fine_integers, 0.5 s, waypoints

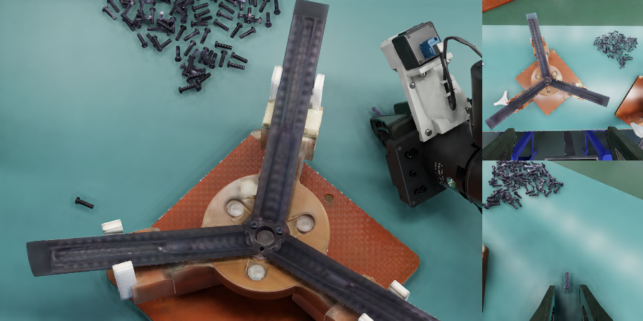R 386 -97 17, 60 53 -60, 65 -76 -2, 26. L 272 351 316, 48 -2 -88, 0 -100 2, 92. Camera -95 -25 836, 45 6 -89, 16 -99 1
38613,-9704,1694,-23901,-8703,-11906,2582,27214,35050,31573,30222,148,7713,9220

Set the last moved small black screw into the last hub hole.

39021,-9391,1309,-23631,-9134,-12116,2588,27228,35050,31582,30220,148,7724,9220
